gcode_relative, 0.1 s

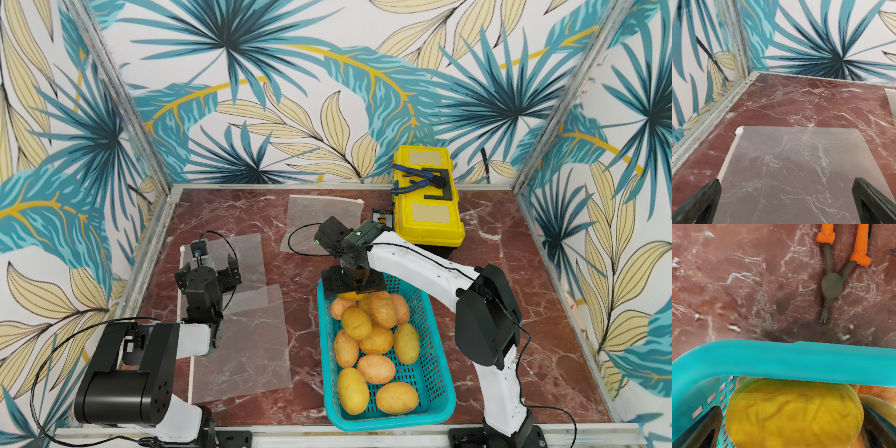R 315 -8 101, 15 3 -99, 18 -98 0, 93. L 389 342 113, 92 25 -30, 26 -97 -1, 93. Camera -120 49 895, 63 -2 -78, -2 -100 2

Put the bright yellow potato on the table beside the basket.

G4 P0
